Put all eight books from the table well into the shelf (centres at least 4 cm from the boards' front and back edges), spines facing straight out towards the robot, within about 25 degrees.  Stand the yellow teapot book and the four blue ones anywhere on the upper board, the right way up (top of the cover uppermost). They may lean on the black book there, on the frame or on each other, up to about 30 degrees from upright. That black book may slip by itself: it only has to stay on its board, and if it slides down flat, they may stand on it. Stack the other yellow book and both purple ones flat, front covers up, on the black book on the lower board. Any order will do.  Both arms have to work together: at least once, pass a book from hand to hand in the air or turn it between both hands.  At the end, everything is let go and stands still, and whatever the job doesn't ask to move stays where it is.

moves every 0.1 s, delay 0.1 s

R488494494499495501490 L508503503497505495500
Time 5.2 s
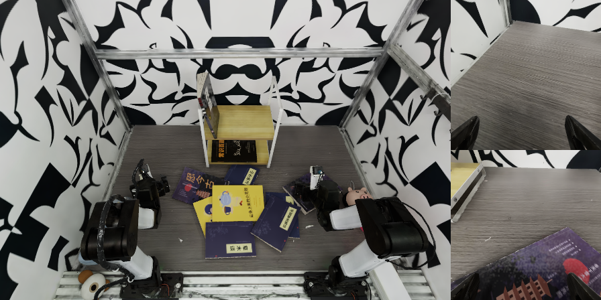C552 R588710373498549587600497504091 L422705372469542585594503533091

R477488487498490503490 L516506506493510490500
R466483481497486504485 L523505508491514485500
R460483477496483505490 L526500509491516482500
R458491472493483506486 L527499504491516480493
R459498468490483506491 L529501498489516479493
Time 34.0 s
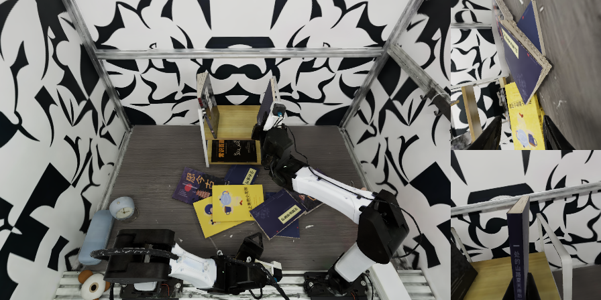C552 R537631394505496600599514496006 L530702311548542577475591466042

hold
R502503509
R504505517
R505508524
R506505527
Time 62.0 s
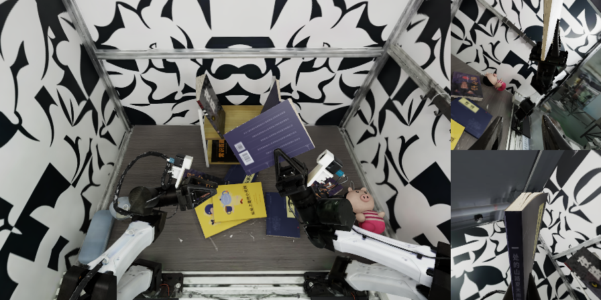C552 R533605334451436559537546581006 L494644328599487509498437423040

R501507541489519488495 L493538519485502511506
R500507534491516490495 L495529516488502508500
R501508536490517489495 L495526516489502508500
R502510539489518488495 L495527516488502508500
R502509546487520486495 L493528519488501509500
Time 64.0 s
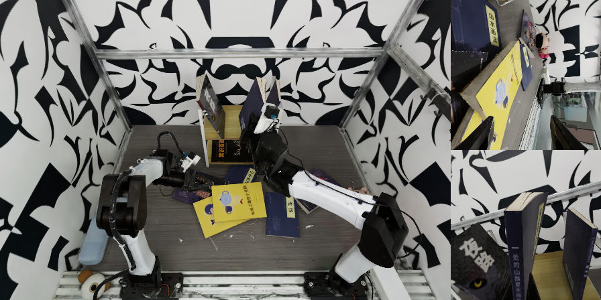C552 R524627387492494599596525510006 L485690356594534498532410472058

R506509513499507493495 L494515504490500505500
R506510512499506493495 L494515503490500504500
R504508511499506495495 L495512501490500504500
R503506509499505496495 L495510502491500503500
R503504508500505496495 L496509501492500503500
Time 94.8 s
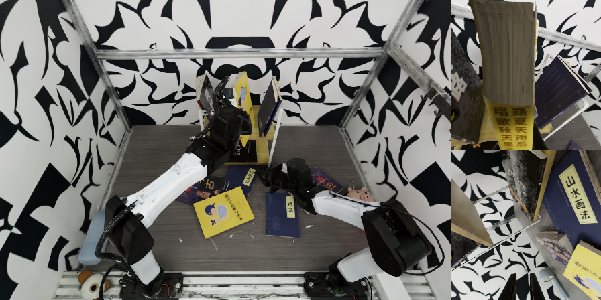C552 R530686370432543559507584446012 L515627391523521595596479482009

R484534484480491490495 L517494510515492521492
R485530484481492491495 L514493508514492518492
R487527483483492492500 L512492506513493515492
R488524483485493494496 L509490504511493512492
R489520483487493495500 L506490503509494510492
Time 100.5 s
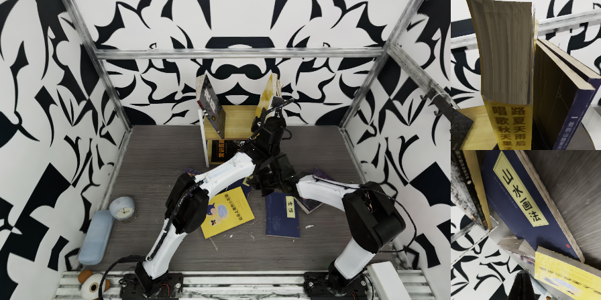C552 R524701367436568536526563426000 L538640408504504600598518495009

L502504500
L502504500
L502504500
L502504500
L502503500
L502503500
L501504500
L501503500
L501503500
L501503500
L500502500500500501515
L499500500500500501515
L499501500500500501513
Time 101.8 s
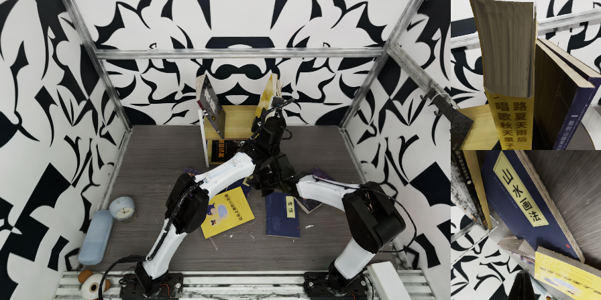C552 R524701367436568536526563426000 L538640408503504600598518497022

L502502499
L502502488
L501502477
L500502466
L500494461
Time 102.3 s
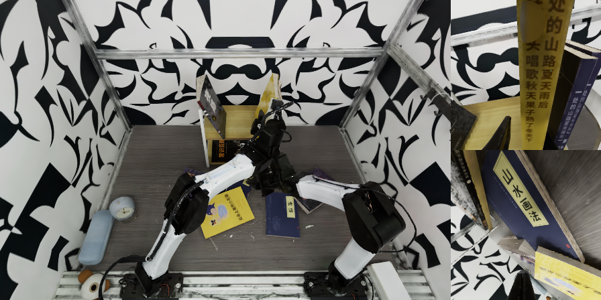C552 R524701367436568536526563426000 L538643406503506600598520496023

L499486464
L497481474503501497500
L494480479503500496500
L486478484503498496500
L484480485503497496500
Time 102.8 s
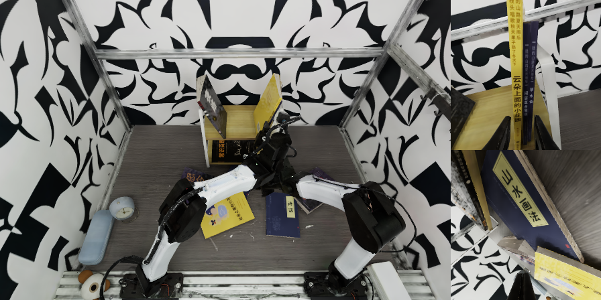C552 R524701367436568536526562426000 L541645394507508599597522491023

L485480485503497496500
L487481485503497497500
L489483484502497497500
L489485484502497498500
L490487484501497498500
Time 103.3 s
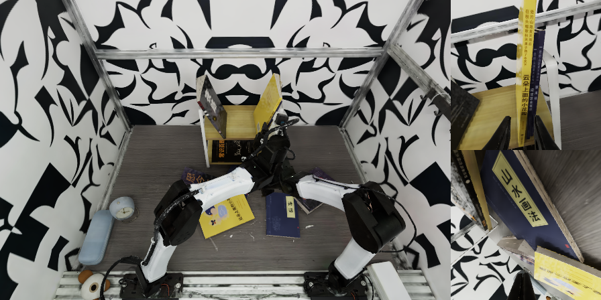C552 R524701367436569536526562426000 L540643391507506600598520492023

L490490487501497499500
L491491489
L490493492
L491494493
L491494493
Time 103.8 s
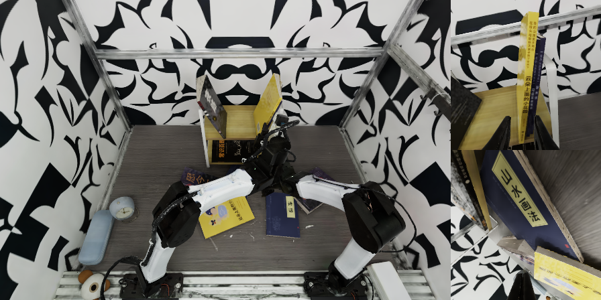C552 R524701367437569536526562426000 L539641390506505600598519493023

L491494493
L492494494
L494496497
L495497500
L496499502
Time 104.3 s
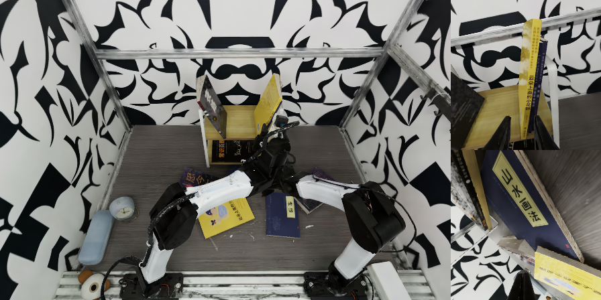C552 R524701367436568536526562426000 L538640387506505600598519494023

L496499502
L497499502
L497499502
L497499502
L497499502
L498499501
L499499501
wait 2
R500500500500498500500 L487506502497503496500
R500501499500497500500 L474514503494506493500
R501502499500495500500 L465521505491509490500
R500504498499494501500 L466523504489510487505
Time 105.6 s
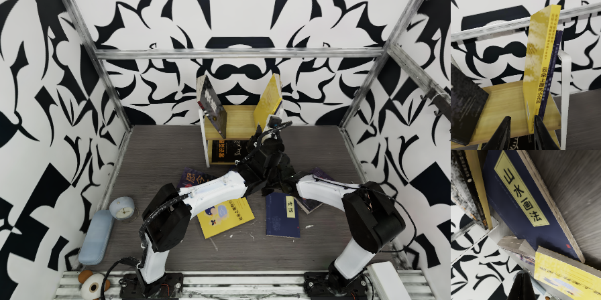C552 R523700367436568536527563427000 L532643387506509599598518492023

R500507496498493500500 L470522502489511484505
R501509495497494500500 L477520499489511484500
R501509494497493500500 L478520496488511483500
R501509494497493500500 L478521495487511482500
R502509494497493499500 L481519494488510483500
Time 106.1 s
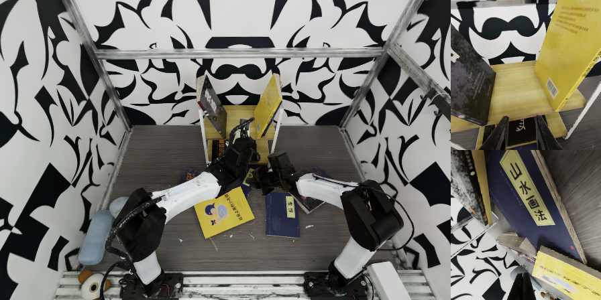C552 R523700367433567533531565430000 L515652387516522596599503483027

R502510493496493499500 L480519493487510482506
R502511492496492499500 L479519492485510481506
R502511492496494499500 L485515493488509484500
R502512492496494499500 L484514492487509483500
R502512492496493499500 L484516489485510482500
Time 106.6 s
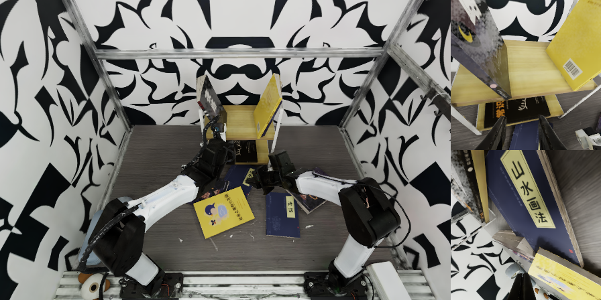C552 R523701367431567529536565433000 L502660385528535589595481478033

R502513492495493500500 L477521486482511480505
R502514493495493500500 L473520486480510480505
R502514491495494500500 L477522483480511479506
R501514491496494500500 L482524480480512480500
R502511492496495500500 L491520482485511484500
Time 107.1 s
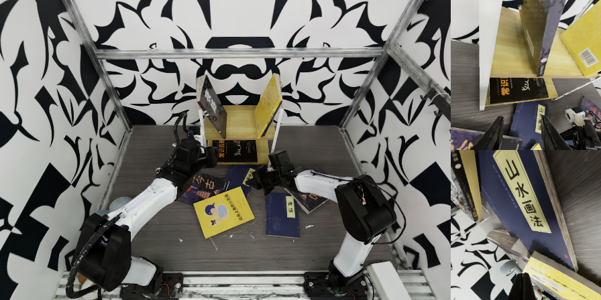C552 R523704367430567524540565435000 L486669380542547578587456480040

R502512492496496500500 L493520481486510484500
R502512493496497500500 L492520479486510484500
R501512493496497500500 L490519480487508485500
R501512493496497500500 L489521478488507485505
R501512494496497500500 L492523475488507485505
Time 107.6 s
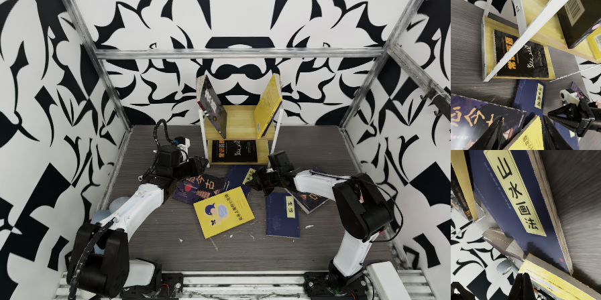C552 R523706367429567522542565436000 L479678374552553567579441485041

R501511494497497500500 L491524474488507484500
R501511494497497500500 L491522474489506484500
R501511495497498501500 L493521472490506484500
R501512495497498501500 L494520470491505483500
R502511495497498501500 L499510480495505487500
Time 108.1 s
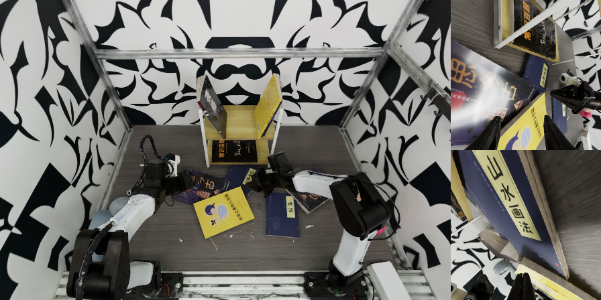C552 R522708366429568520543564437000 L472691362562556556569428495044

R502512494497499500500 L500508480496504486505
R502512493496499500500 L501508478496504485505
R502514492496499500500 L497515470493503484500
R502515492496499500500 L500509479495503487500
R502515491496499500500 L502508480496503487500
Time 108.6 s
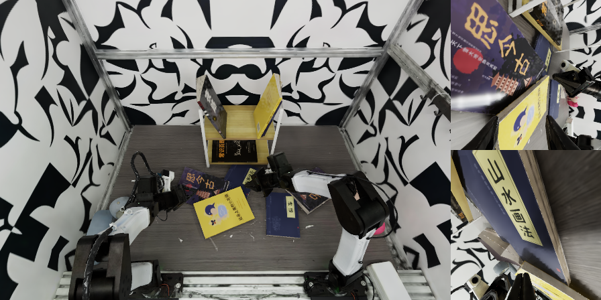C552 R522709367429567521543565438000 L468701350570553549557418507048

R503516490495499500500 L504510478497503485500
R503517489495499500500 L502513476496502485500
R503519488494499499500 L505515480497502487500
R503518488494499499500 L507512489499502489500
R504517488495499499500 L508511494500502490500
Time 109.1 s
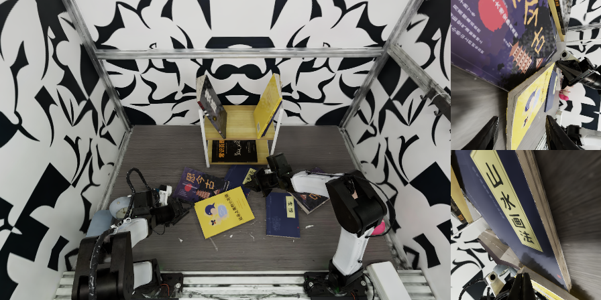C552 R522710368429567521543566438000 L468709340575547545547413513048

R504516488495499499500 L507509500501502492500
R504517488495499499500 L506505505503502494500
R504517488495499499500 L506503507504502496500
R504517488494499499500 L506500506504502496500
R504516488494499499500 L505501504503502496500
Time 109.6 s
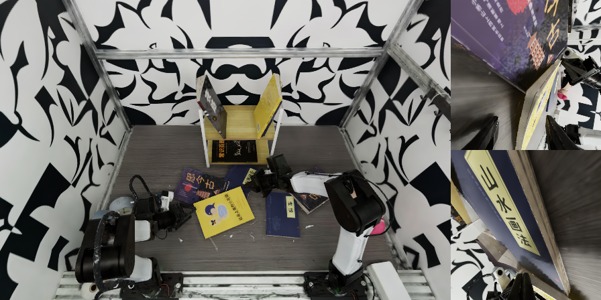C552 R522711368428567521543566438000 L469714340577545546544411514048

R504515489495499499500 L505503503502502497500
R504513489495499499500 L505505501502502497500
R504513489495499499500 L504507500501502497500
R503512489495499500500 L504508499499502497500
R502508492496499500500 L503508497497501498500
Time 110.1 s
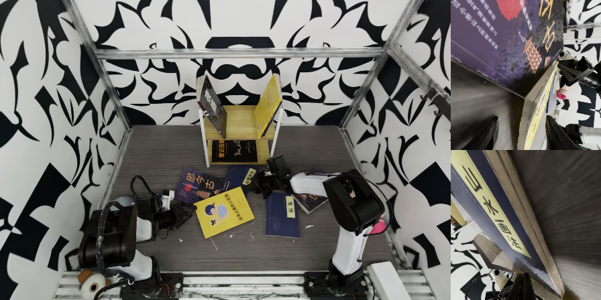C552 R522714366429568519544564437000 L470714342579541547542409509048

R501503495 L501508496496500499500
L501508496496500500500
L501508496496500500500
L501508496496500500500
L501508496496500500500
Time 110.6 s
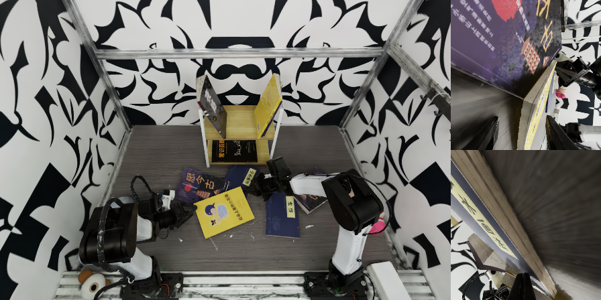C552 R522715365428568517544563436000 L470714342579540546541409508048

L501508496495499500500
L500507496495499500500
L500507496495499500500
L500507495495499500500
L500507496495499500500
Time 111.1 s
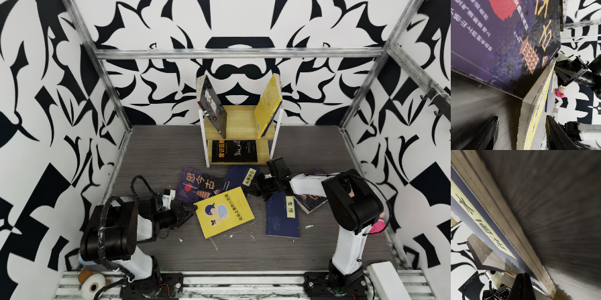C552 R522715365429568517544562436000 L471714342580539546540409507048

L500507495495499500500
L500507495495499500500
R498499500 L504505498495499501500
R496499499 L509502501495499501500
R495500499 L514502504495499501500
R494500499 L514502509496498501500
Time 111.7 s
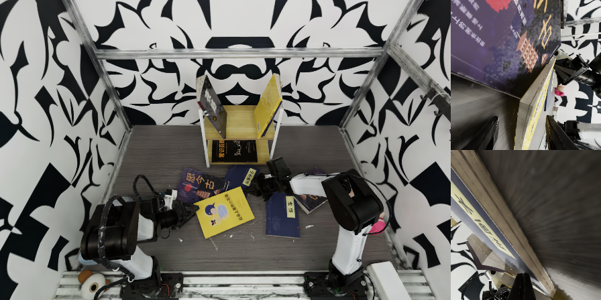C552 R523715365429568517544562435000 L474714341581540543540409508048

R495500500 L512500512497496501500
R495500500 L510497514498496501500
R495500500 L510493516499495501500
R496500501 L511489517500496501500
R497500501 L512483518501496500500
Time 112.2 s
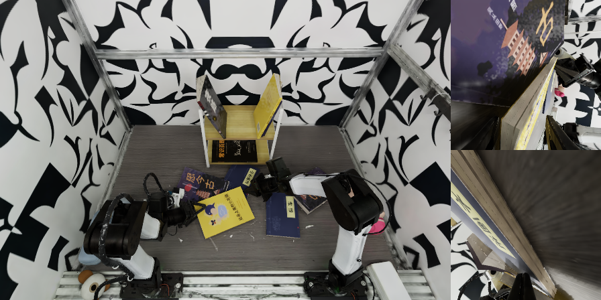C552 R521715364428568517544562435000 L480714343580542542541410512048

L512476519502497500500
L507471518502496497483
L504464517503496494483
L502460516504497491476
L503457516504498490485
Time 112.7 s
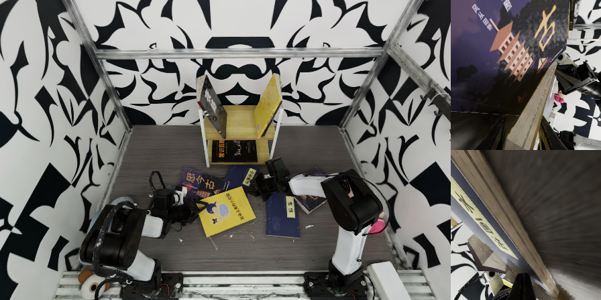C552 R522715365429568518544562435000 L482712345578546543541411521026

L503455516505498489475
R499500498 L503457513503498488481
R498500497 L502468510501498491486
R498500497 L498487504496497496492
R506489500 L498480504498498497492
